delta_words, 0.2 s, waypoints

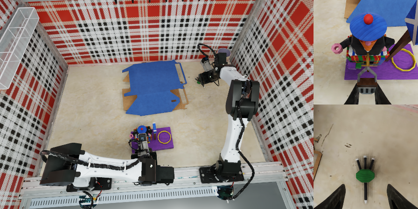R 290 815 678, -22 84 50, 92 1 39, 65. L -59 755 221, -10 66 74, 99 2 12, 25. Camera 874, 0 86 52, 100 0 0

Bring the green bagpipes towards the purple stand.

R left 10 down 17 away 11 tipaway 2 ccw 2 tipleft 1 open 1 L down 9 away 7 tipaway 1 cw 1 close 13
